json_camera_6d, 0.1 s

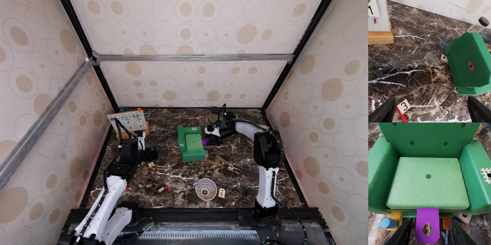R 140 109 953, -82 41 40, -9 -78 62, 50. L -172 136 806, 30 -19 93, 94 -13 -33, 95. Camera 884, 1 -64 -77
{"right": {"position": [0.140, 0.109, 0.953], "rotation": [-0.564, -0.473, -0.677, -0.090, -0.779, 0.620], "gripper": 0.050}, "left": {"position": [-0.172, 0.136, 0.806], "rotation": [-0.181, -0.974, -0.136, 0.936, -0.128, -0.328], "gripper": 0.095}}

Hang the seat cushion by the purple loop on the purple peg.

{"right": {"position": [0.140, 0.117, 0.956], "rotation": [-0.571, -0.483, -0.664, -0.084, -0.770, 0.633], "gripper": 0.050}, "left": {"position": [-0.172, 0.136, 0.806], "rotation": [-0.181, -0.974, -0.136, 0.936, -0.128, -0.329], "gripper": 0.095}}
